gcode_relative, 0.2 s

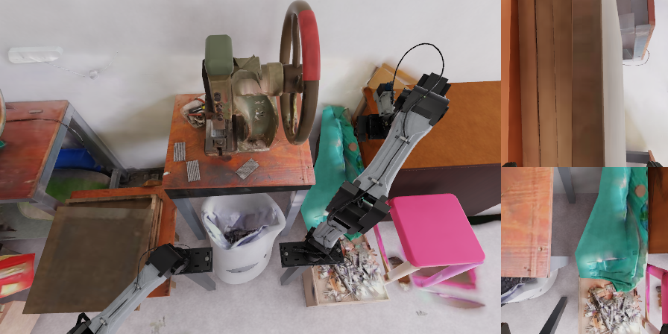R 268 -382 314, 47 0 -88, -1 -100 -1, 92. L -150 561 -128, 84 50 -22, 27 -2 96, 79. Camera -175 2 919, 50 -3 -87, -6 -100 0

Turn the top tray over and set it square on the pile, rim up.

T2 G91 G1 X13.3 Y7.8 Z-1.2 A0.0 B0.0 C0.2 S79.4
